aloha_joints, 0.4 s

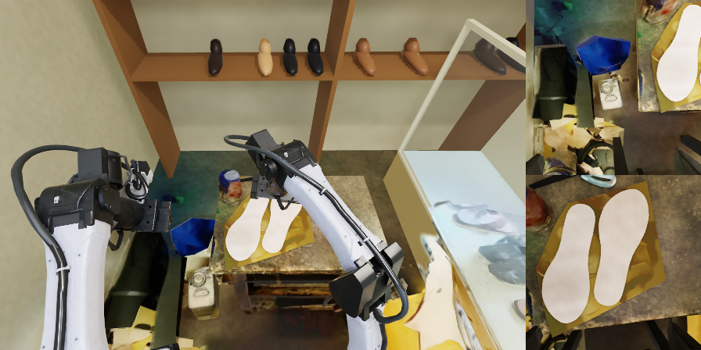R joints 33 114 126 -84 16 38, 385 -35 258, 42 -5 -91, -13 -99 0, 91. L joints 13 78 99 -85 7 12, 276 272 311, 46 -1 -89, -2 -100 0, 91. Camera -45 5 823, 66 0 -75, 0 -100 0
[0.220, 1.360, 1.723, -1.475, 0.120, 0.213, 0.99, 0.574, 1.981, 2.207, -1.463, 0.279, 0.656, 0.99]

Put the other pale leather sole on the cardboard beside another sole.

done
